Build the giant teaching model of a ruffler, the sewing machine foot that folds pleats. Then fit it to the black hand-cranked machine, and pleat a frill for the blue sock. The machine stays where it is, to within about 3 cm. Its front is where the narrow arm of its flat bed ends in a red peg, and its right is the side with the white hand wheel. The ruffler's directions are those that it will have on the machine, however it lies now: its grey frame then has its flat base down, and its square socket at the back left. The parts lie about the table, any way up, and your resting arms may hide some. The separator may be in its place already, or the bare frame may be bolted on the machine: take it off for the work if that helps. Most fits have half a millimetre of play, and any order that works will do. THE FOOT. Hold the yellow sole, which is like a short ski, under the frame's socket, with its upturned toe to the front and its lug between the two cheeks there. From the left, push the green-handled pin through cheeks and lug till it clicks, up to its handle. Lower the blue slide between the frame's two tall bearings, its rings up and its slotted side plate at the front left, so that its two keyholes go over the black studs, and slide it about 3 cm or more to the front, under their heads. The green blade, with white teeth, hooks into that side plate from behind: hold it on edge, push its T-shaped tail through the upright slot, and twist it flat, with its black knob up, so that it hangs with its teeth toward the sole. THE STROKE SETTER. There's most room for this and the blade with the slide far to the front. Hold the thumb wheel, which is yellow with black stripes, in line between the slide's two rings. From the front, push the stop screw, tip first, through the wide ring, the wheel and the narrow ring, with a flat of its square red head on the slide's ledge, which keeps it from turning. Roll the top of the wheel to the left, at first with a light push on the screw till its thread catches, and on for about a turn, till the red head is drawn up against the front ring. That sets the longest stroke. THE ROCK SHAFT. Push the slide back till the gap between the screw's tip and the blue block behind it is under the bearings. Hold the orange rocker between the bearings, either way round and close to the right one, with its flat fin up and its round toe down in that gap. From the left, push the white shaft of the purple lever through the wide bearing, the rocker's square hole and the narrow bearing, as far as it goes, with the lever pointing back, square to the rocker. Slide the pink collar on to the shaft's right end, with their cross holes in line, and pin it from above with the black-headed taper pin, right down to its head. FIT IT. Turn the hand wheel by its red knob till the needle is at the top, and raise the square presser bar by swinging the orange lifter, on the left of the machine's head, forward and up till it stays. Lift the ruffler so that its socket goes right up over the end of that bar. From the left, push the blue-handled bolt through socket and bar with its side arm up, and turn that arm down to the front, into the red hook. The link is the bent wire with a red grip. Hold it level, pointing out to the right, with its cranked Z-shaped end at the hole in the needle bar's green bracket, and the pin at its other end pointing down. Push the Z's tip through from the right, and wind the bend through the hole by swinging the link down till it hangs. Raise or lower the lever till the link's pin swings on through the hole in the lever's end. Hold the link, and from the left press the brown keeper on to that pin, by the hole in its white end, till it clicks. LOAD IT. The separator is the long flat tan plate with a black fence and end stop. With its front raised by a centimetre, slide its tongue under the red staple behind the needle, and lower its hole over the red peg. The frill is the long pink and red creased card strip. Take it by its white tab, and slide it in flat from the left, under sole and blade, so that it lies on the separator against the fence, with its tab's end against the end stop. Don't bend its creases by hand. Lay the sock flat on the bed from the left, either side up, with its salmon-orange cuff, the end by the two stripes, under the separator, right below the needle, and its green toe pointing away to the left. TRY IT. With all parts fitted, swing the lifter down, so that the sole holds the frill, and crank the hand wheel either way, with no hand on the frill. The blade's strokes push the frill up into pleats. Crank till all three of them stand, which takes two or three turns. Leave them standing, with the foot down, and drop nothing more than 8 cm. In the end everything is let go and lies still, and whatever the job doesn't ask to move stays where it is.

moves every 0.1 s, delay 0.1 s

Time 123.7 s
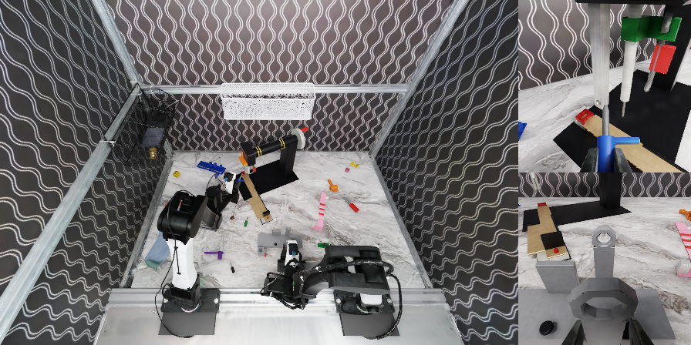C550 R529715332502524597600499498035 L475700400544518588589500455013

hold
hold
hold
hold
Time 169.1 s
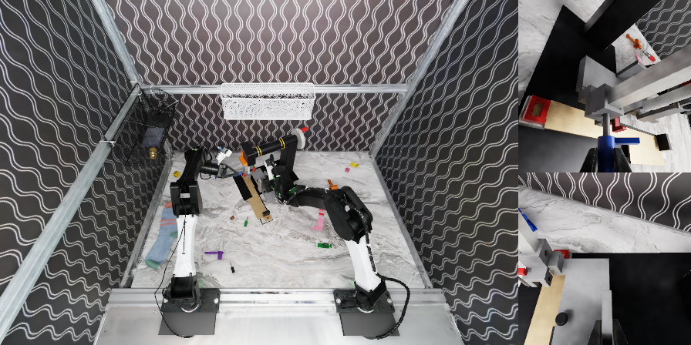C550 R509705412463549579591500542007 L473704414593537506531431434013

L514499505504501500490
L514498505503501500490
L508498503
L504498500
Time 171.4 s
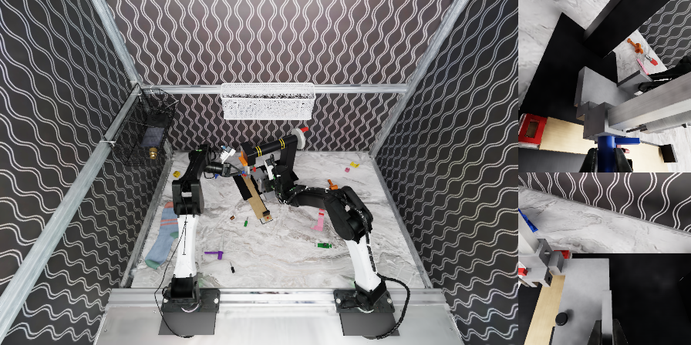C550 R509705412463549579591500542007 L478705417593536507531433432018

L492485521512493495500
L488483522512493495500
L488480521514491492500
L487478518515489489500
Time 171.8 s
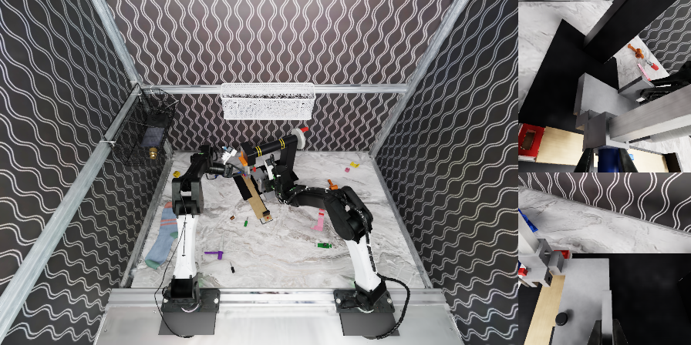C550 R509705412463549579591500542007 L480705417594534510531434432020

L486477513515487487500
L486475511514486486500
L485480508510489489500
L485484506507492493500
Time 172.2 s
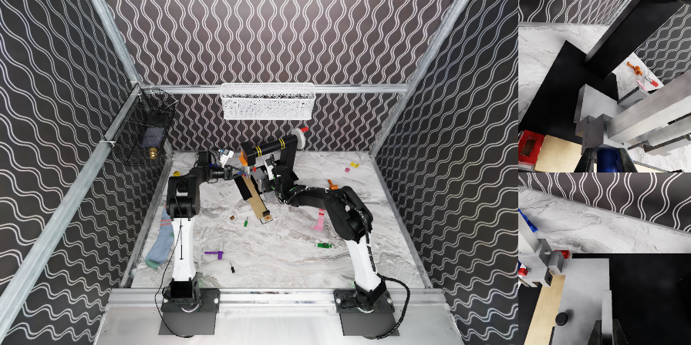C550 R509705412463549579591500542007 L480704417595523522532435431020

L485488504504495496500
L486491502501496498500
L485493500500497499500
L486495498499497499500
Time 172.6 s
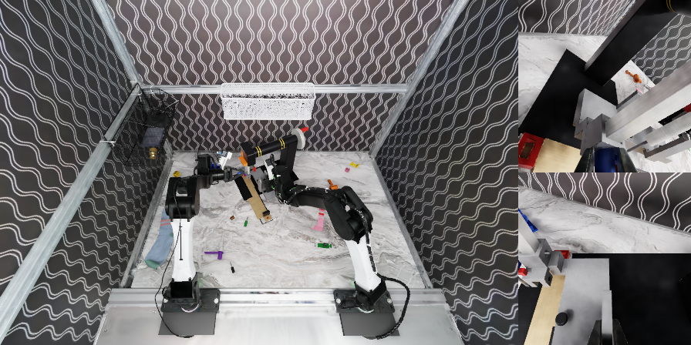C550 R509705412463549579591500542007 L480704417595517527531436430019

L486498496497497499500
L486501496497497499500
L486502496496498499500
L486502496496499499500
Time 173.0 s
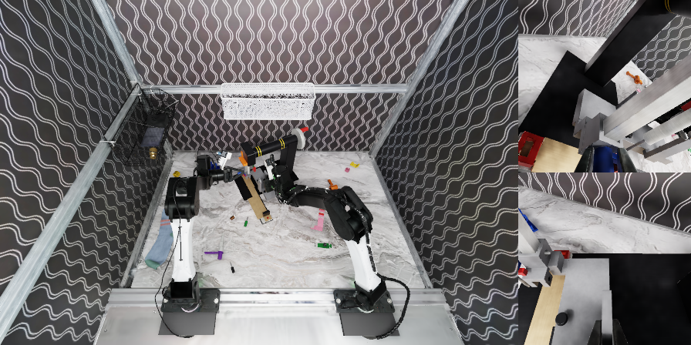C550 R509705412463549579591500542007 L480704417594516529532436430019

L486502496495499499500
L487502496495499499500
L486502496495499499500
L486502496495499499500
L489502495495499499500
L492501496497500499500
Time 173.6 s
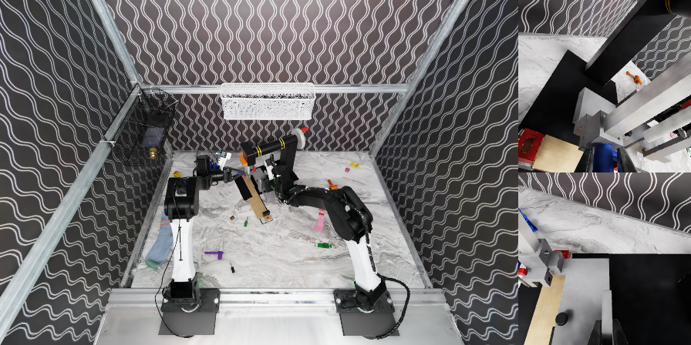C550 R509705412463549579591500542007 L479704416594517528532434432019

L494498500
L496494505503499501500
L497493506504498502500
L498493506504498502500
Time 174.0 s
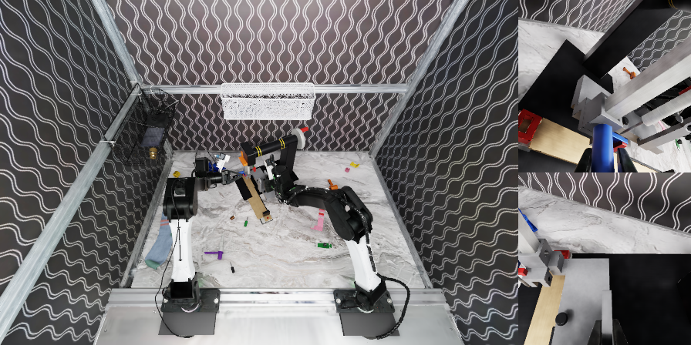C550 R509705412463549579591500542007 L478706414595516526530430435019

L498494507504498501500
L499495506504498501500
L499495506504499501500
L499495506503499501500
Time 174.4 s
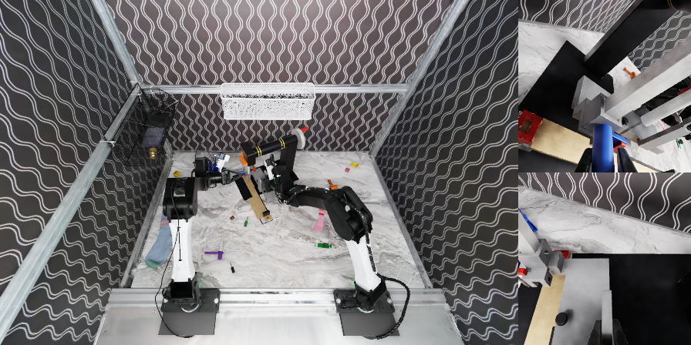C550 R509705412463549579591500542007 L477706414595517527531431434019

L499496505
L500499502
hold
hold
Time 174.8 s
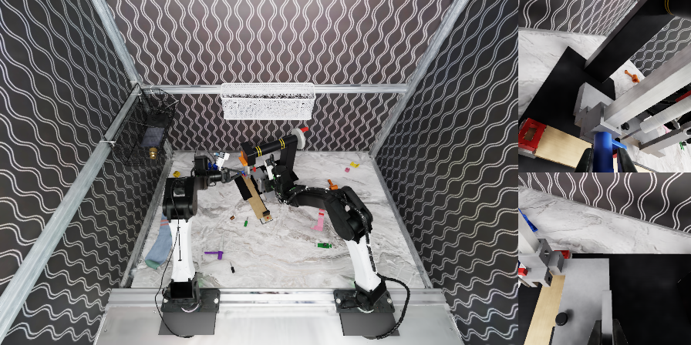C550 R509705412463549579591500542007 L477704415595517528532433433019

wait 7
R501499500500501500514
R501499500500501500512
R501501500500501500509
R506528488492498494500
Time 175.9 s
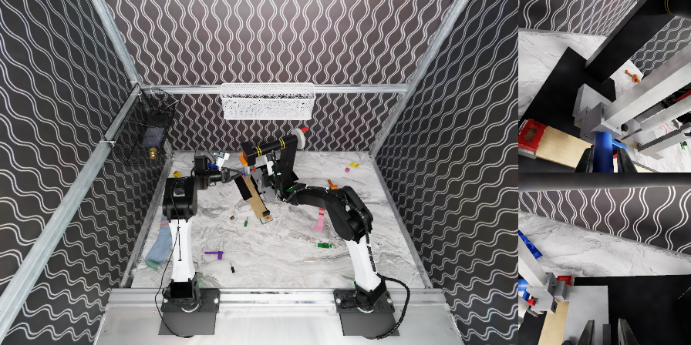C550 R507694416462537585592503540018 L477704415595517528532433432019

R508551482485498489500
R509557481484497488500
R507552483485497488500
R506544486486498490500
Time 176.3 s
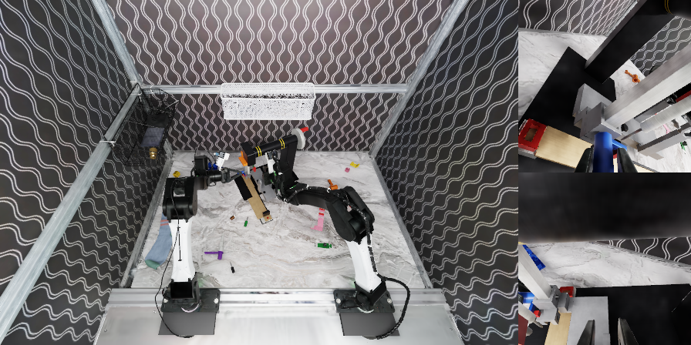C550 R507694416462536585592503540018 L477704415595517528532433432019

R504534490489498492500
R503528492491499493500
R503523493493499495500
R502519495495499496500
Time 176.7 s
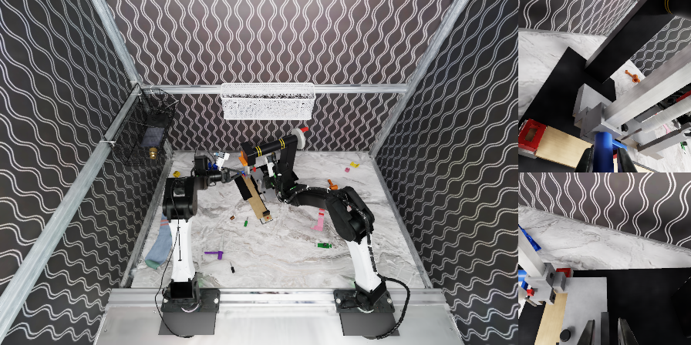C550 R508699414463543582591501540018 L477704415595517528532433432019

R501514497496499497500
R501510498
R500505500
hold
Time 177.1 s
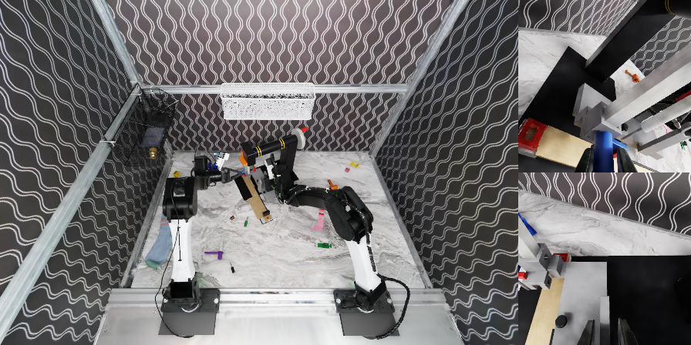C550 R509704412464549580591500541018 L477704415595517528532433433019

R499497502
R499496502
R499496502
R499496502
R499496502
R499496502
R499496502
R499496502
R502493497 L495501495499501500500
R504490493500501500500 L490501490498502499500
R516489491496502502514 L484493492492499497509
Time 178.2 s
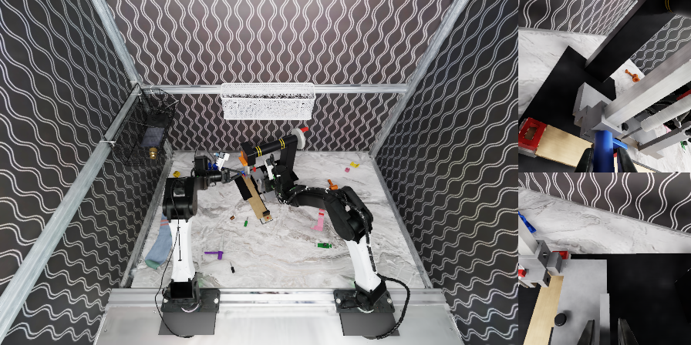C550 R509704412464549579591500541018 L477705415595517528532433433019

R526488489493502504514 L478483496486495494509
R538488495491504506508 L484475497484494492505
R546486504491507508500 L492472496483495491500
R549488510491508508500 L500474496485496491500
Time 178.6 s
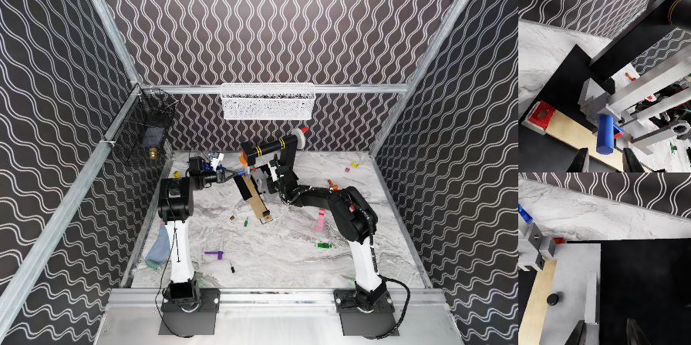C550 R513706410462554575591505542032 L471702414593517532533425442028

R557495511490512506500 L503477496485496491500
R571498515489516505500 L504480496485496491500
R572498516491518502500 L503484498489497493500
R572497517493520499500 L502488501494499496500
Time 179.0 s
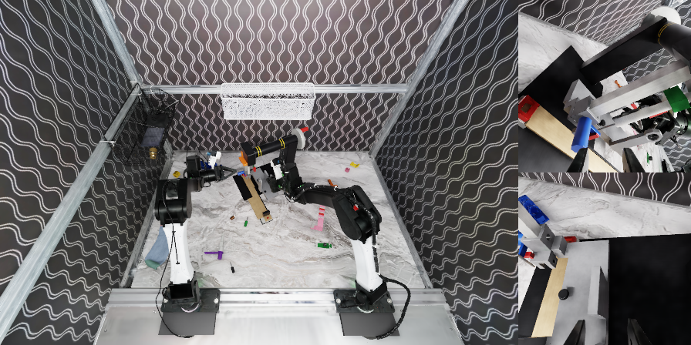C550 R513706409452555568586516548033 L471697412593515534529415455028

R572497518495522497500 L502492502497499498500
R572496519495523496500 L502494502
R572496520496523495500 L502494502
R572496520496524495500 L502494501
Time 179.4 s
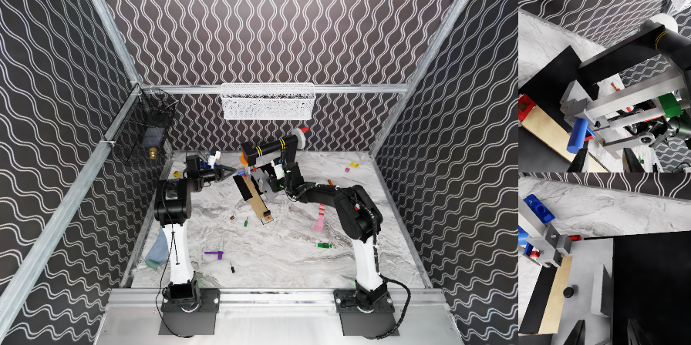C550 R513706408449556566585520549033 L471696412593514534528413460028

R572496520496524495500 L502494501
R572496520496524495500 L502495501
R572496520497524495500 L501497501
R572496520497523494500
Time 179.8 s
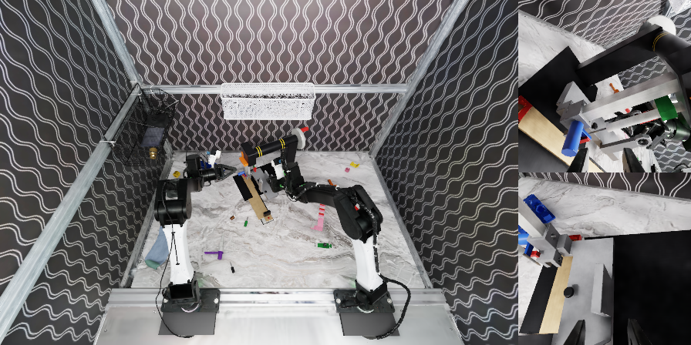C550 R513706408449556565585520549033 L472694412593514534528413460028

R572496520497523494500
R572496520497523494500
R572496520497523494500
R500500500500500500500 L500500500
hold
R504499502
R506499503
R506499503
R506499503
R506499503
R505499503
R505499503
R505499503
R504498499 L501493500493498496500
R503497496 L502486500487495492500
R504492490 L504479495482494489500
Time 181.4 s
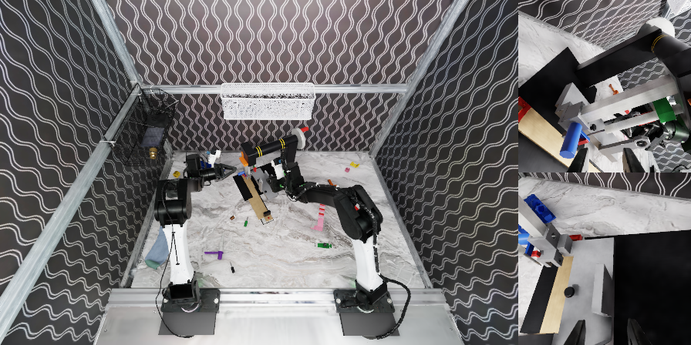C550 R513706408449556565585521549033 L472693413593513535527412462028

R507488483 L506474490479494487500
R514483475499501499500 L507472487477494485500
R520474472 L507471486476494484500
R527472477498503501500 L507472485476495483500
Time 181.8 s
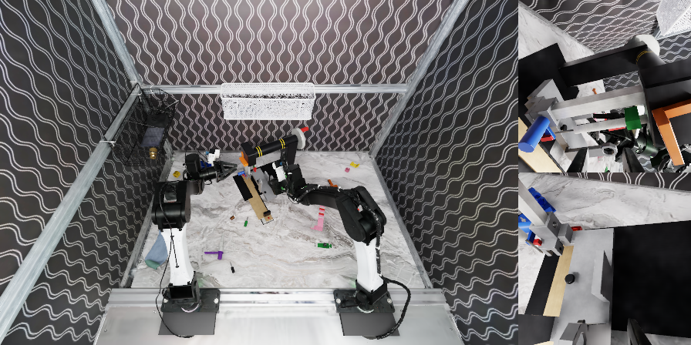C550 R515706404450558564585520549033 L474686409592509538518404480028

R531474482497505502500 L506473484476495483500
R538483494495509502500 L505475484478496483500
R538492500493510502500 L504477485479497484500
R529498500492508503500 L503481488482498486500
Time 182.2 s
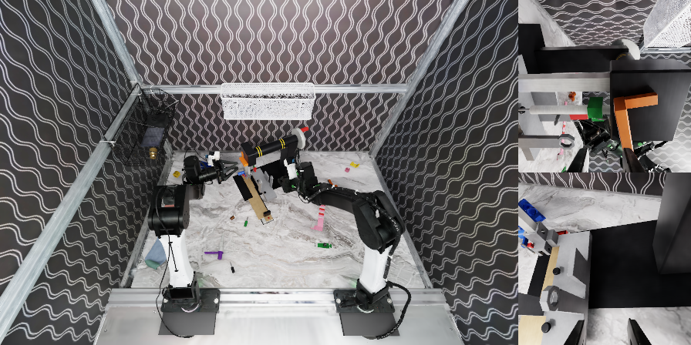C550 R528699403455558568589522540033 L476677404591503541503400502028

R528500501492508503500 L503489490487498491500
R527497503493508504500 L503496491491499494500
R529494507494508504500 L502501491494499497500
R517491505496505504500 L501503495496499498500
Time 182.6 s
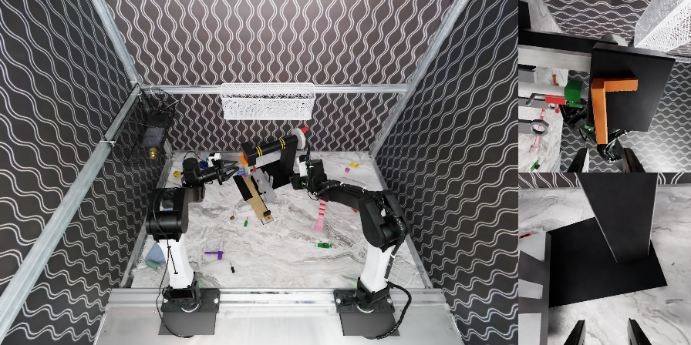C550 R541702406464564568593525526032 L477672400591499541494401512028

R517490505497505505500 L500504497497499499500
R518493504496505505500 L500503500
R524495505494507505500 L500504500
R515494504496504505500 L500504500
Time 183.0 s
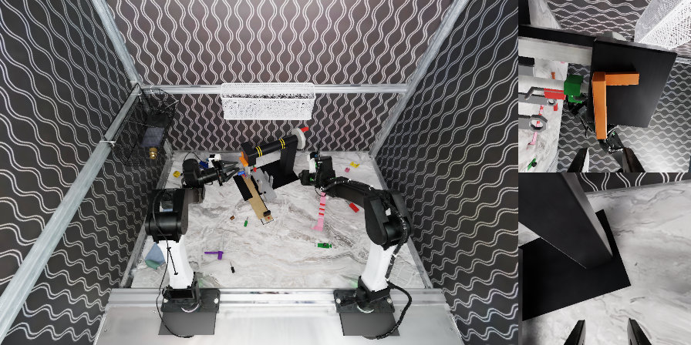C550 R551701410469565570595527516032 L477672399591499541493401514028

R517496504496505505500 L500504500
R517501503494505505500 L500504500
R523503505493506506500 L500503500
R514502504494503505500
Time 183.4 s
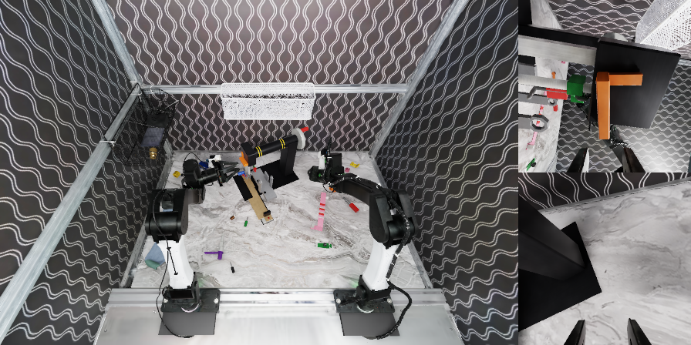C550 R564699414476566571595530503032 L477673399591499541493401515028

R516508505493504505500
R515512505492504505500
R519513508491505506500
R511511504493503505500
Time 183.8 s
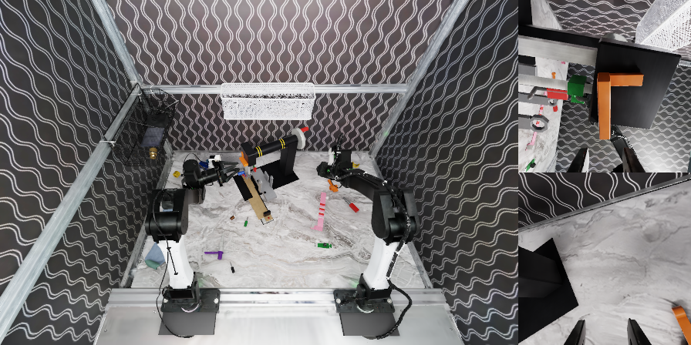C550 R575699418482568571594533492032 L477673399591499542492401515028

R514510507493504505500
R513511509493504506500
R518511515493505506500
R510511508494502505500
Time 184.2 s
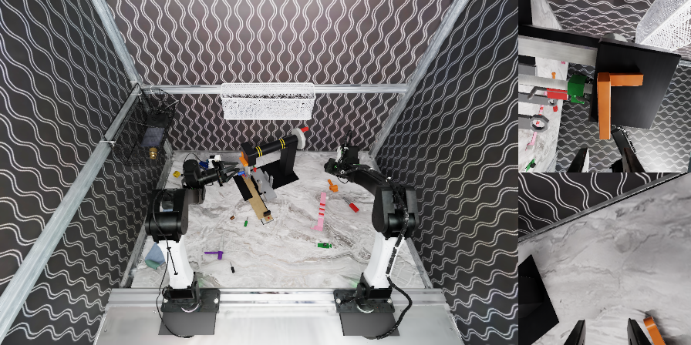C550 R585700423487570570592535482032 L477673399591499542492401515028

R513513507493503505500
R513513508493503506500
R518513514494504507500
R509512508495502506500
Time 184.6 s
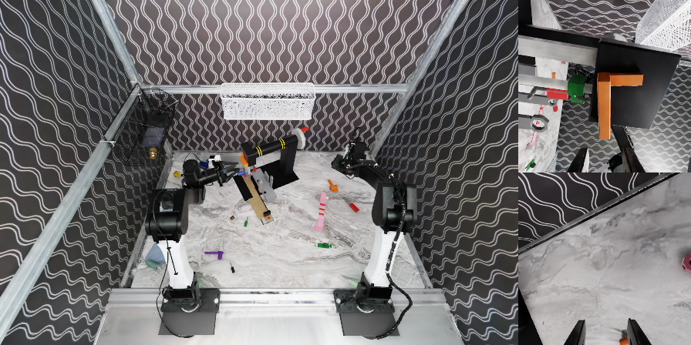C550 R595701428491572569589536473032 L477673399591499542492401515028

R513514505494503506500
R514515505493503506500
R520514510494504507500
R510514506495502506500
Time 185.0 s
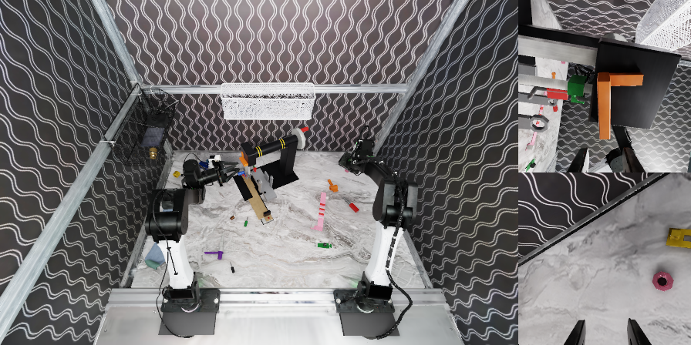C550 R606703432495573568586538465032 L477673399591499542492401515028

R513516502494503507500
R514517501494503507500
R520517505494505508500
R509515503495502507500
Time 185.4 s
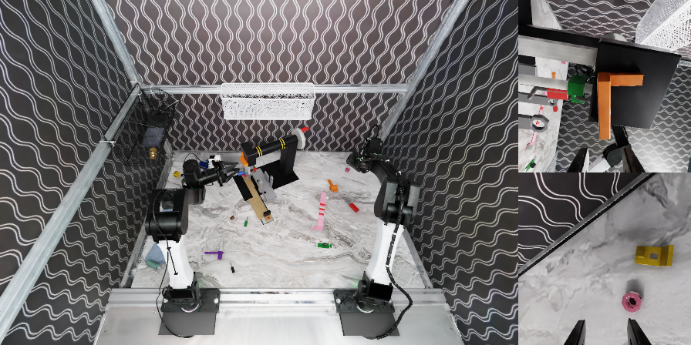C550 R617705435499575566581540457032 L477673399591499542492401515028

R512517500494503507500
R509517498494502507500
R510516500495502507500
R507516500495502507500
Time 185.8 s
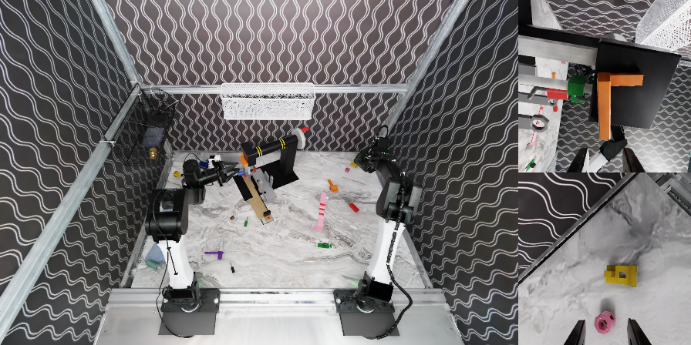C550 R628708436502576565576541449032 L477673399591499542492401515028

R502516499496501506500
R497513500497499505500
R493511501498498505500
R492509503499497504500
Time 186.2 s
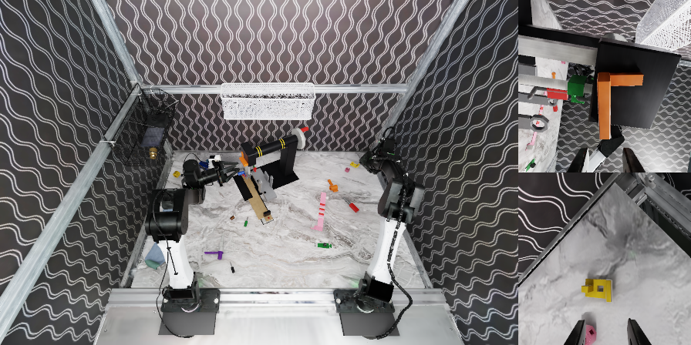C550 R635710436504577563572541445032 L477673399591499542492401515028

R492508504499497504500
R492508503499497504500
R492508503499497504500
R491509503499497504500
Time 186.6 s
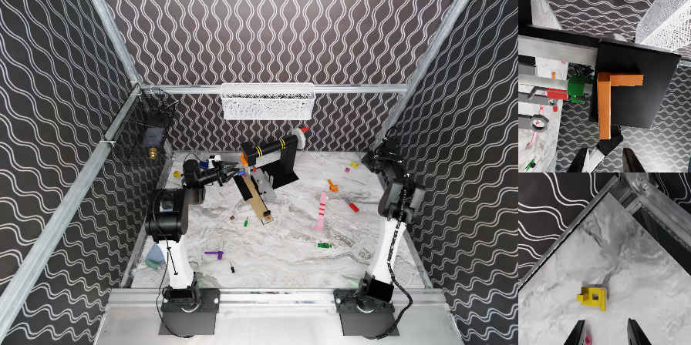C550 R638710437505577564571542444032 L477673399591499542492401515028

R489509503499497504500
R486509503498497504500
R484509502498496504500
R483508502498496504500
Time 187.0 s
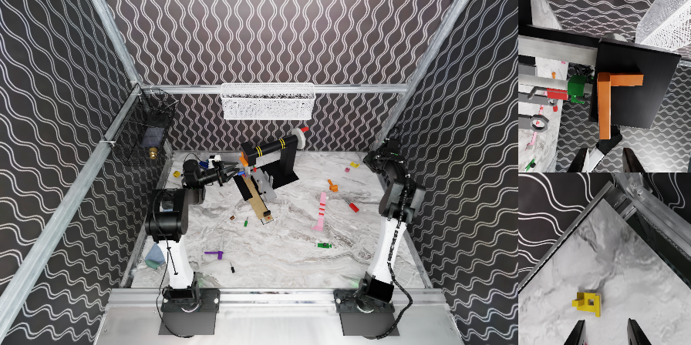C550 R640710437506576564570542443032 L477673399591499542492401515028

R483508501498496503500
R483508501498496503500
R485507501498496503500
R488507501499497503500
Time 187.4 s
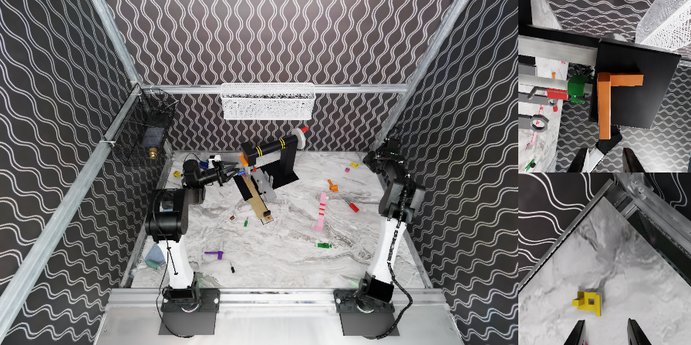C550 R639711437504577564570543443032 L477673399591499542492401515028

R490504501499498502500
R493501501
R496499501
hold
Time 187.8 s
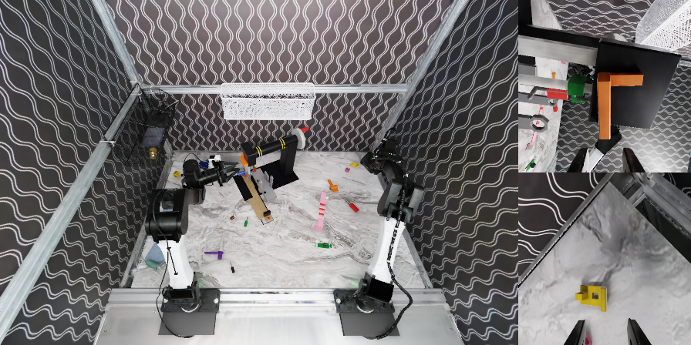C550 R636712437501578563571544444032 L477673399591499542492401515028

R502499500
R502499500
R502499500
R502499500
R502499500
R502499500
R502499500
R502499500
R502499500
R497507505500499499500 L502501504499498500500
R493513509 L504501506498497500500
R492517510 L505501508498496500500
R491520510 L507501510498496500500
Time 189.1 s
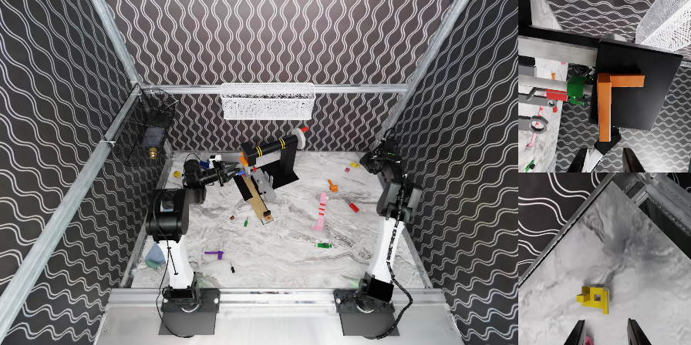C550 R636714438501578563571544445032 L478673400591500542492401515028

R492516510 L508501511498496500500
R495510511 L509500511498497500500
R498506511503499499500 L508499511499497500500
R499502509503499498500 L504497511
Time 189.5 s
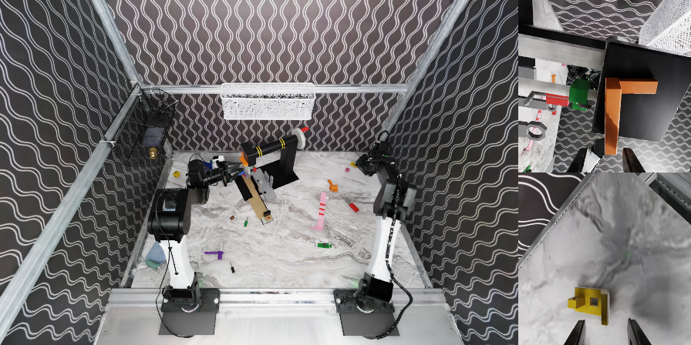C550 R633720439500579561571543444032 L482674401590500544492402517028

R499503509 L504496509
R499505508 L505495508501499500500
R499507509 L507494506
R498508508 L506494506501501500500
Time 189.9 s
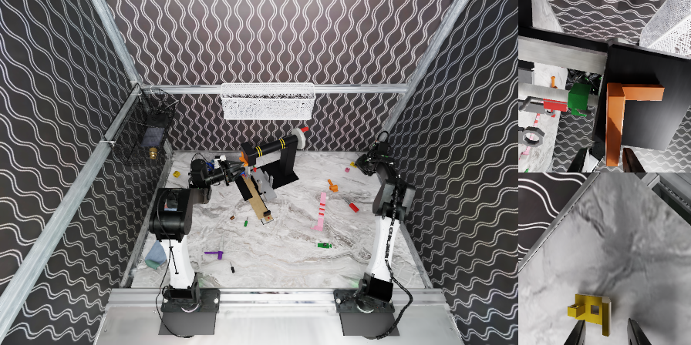C550 R634721441500579562571543445032 L484674401590501545492402518028

R498505506 L503495506
R497503505 L500495506
R497503504 L500496505
R497503504 L500496505
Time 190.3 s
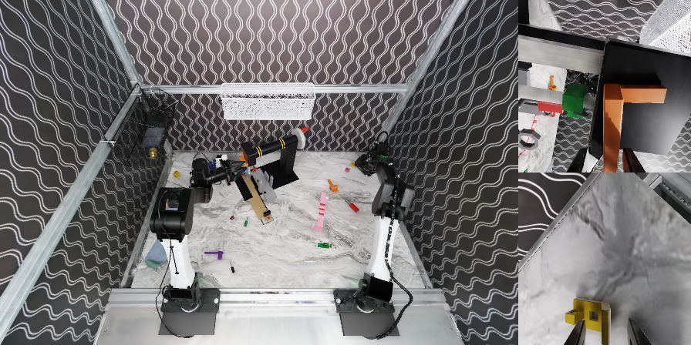C550 R634722442500578562571544445032 L485673402590500544492402517028

R498503504 L500497505
R498503503 L500499503
R499503501
R499503500
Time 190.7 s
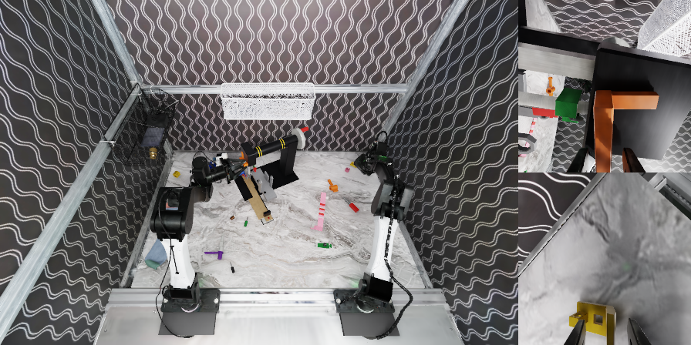C550 R633722443501577563572544446032 L485673403590500544492402517028

R500503499
R500503499
R500503498
R500503498
R500503498
R500503498
R500503498
R500503498
R500503498499500501468 L500499500500500500473
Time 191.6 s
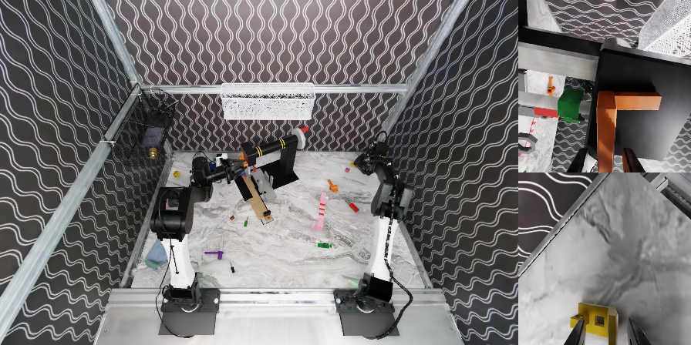C550 R633722443501577564572544446032 L485673403590500544492402517028

R500503498499500501468 L499499500500500500473
R500502499499500500487 L500499500500500500489
R500501499499500500495 L500498500500500500491
R500501499499500500495 L499498500500500500491
